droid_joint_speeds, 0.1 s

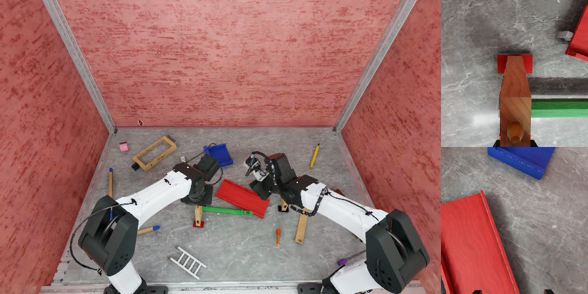R joints 30 87 56 -18 -2 -15, 349 -94 133, 55 36 -75, 68 -72 14, 43. L joints -36 97 72 -52 -7 -29, 295 114 100, 23 -3 -97, -11 -99 0, 16. Camera -101 51 885, 63 -2 -77, -1 -100 1

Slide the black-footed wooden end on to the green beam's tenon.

[-0.01, 0.25, 0.19, -0.13, -0.24, -0.27, 0.55, 0.00, 0.00, 0.00, 0.00, 0.00, 0.00, 1.00]
